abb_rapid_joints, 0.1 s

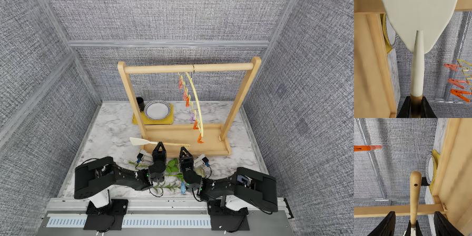R joints 70 80 14 60 59 95, 233 -81 165, 98 19 -4, -4 -1 -100, 51. L joints -68 99 33 58 -69 -96, 275 40 162, 100 2 -5, 5 -1 100, 13. Camera -124 -51 892, 62 0 -78, 0 -100 0
T_ROB_R: MoveAbsJ [70.1,79.6,14.0,60.4,58.8,94.8], vmax, fine, tool0;
T_ROB_R: g_MoveTo 50.5;
T_ROB_L: MoveAbsJ [-67.7,98.9,32.8,58.4,-69.1,-96.5], vmax, fine, tool0;
T_ROB_L: g_MoveTo 13.0;

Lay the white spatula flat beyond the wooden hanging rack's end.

T_ROB_R: MoveAbsJ [64.7,85.9,17.8,64.2,53.5,95.2], vmax, fine, tool0;
T_ROB_R: g_MoveTo 49.7;
T_ROB_L: MoveAbsJ [-67.7,98.9,32.8,58.3,-69.1,-96.6], vmax, fine, tool0;
T_ROB_L: g_MoveTo 0.0;
